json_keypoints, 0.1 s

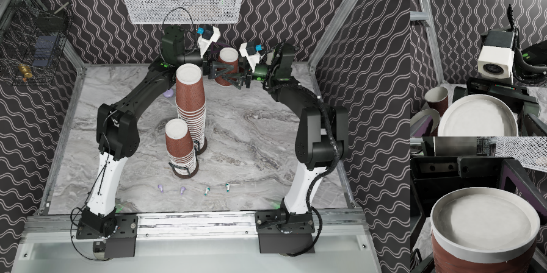R 493 -120 248, 29 95 -10, 96 -29 -2, 76. L 496 -117 296, 4 -100 -4, -100 -5 3, 90. Camera -46 -25 830, 43 -1 -90, -2 -100 0
{"right": {"points": [457.9, -234.0, 259.8, 446.6, -105.7, 249.4, 538.5, -133.7, 247.2]}, "left": {"points": [490.5, 3.0, 300.6, 441.1, -119.3, 297.7, 550.7, -114.3, 294.6]}}

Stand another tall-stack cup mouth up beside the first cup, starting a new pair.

{"right": {"points": [458.3, -235.1, 261.3, 448.5, -107.1, 250.7, 538.0, -134.6, 249.4]}, "left": {"points": [490.7, 3.1, 300.0, 441.4, -119.4, 296.9, 551.3, -114.1, 294.3]}}
